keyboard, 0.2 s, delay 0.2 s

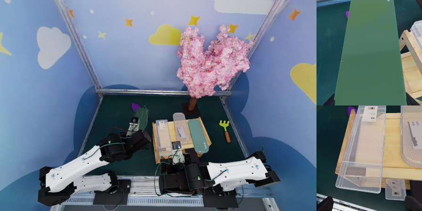R 78 638 215, -21 63 75, 97 7 21, 91. L -108 617 313, 2 69 72, 99 9 -11, 70. Camera 899, 2 77 64, 100 -2 0

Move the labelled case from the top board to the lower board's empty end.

R> a1 L> x15
